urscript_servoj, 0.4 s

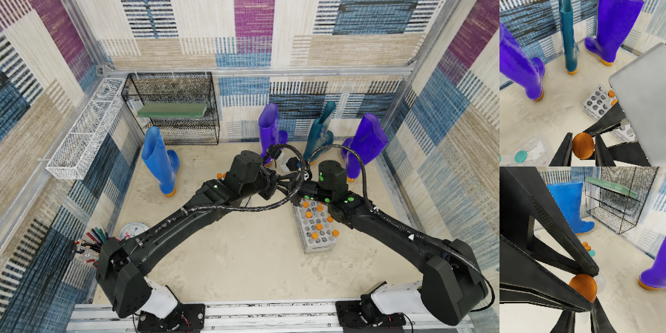R joints 29 79 53 7 -30 -11, 334 -28 245, 48 83 -30, 87 -50 0, 14. L joints -45 86 78 -21 0 1, 334 -18 283, 62 -61 -49, -71 -71 0, 20. Camera -114 60 889, 62 0 -78, -2 -100 -1
servoj([0.4999, 1.3751, 0.9259, 0.1145, -0.5179, -0.1842]) # right
rq_move(215) # right
servoj([-0.7816, 1.4931, 1.3587, -0.3687, 0.0013, 0.0161]) # left
rq_move(201) # left

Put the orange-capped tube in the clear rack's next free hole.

rq_move(178) # right
rq_move(218) # left
